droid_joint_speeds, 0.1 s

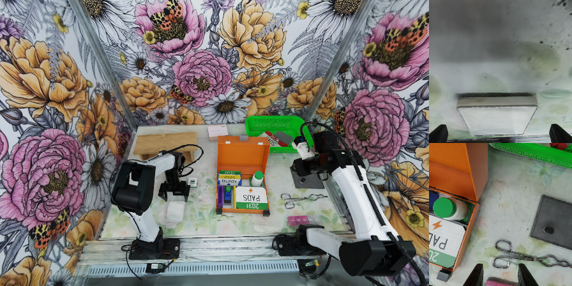R joints -3 64 69 -69 -8 -16, 251 -292 235, 45 12 -88, 26 -97 0, 33. L joints -14 101 59 -67 5 -10, 206 238 43, -32 -1 -95, -4 -100 2, 94. Camera -155 65 881, 65 -2 -76, -2 -100 0

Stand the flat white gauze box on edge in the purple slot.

[0.00, 0.00, 0.00, 0.00, 0.00, 0.00, 0.64, 0.00, 0.13, 0.01, -0.01, 0.01, 0.00, 0.00]
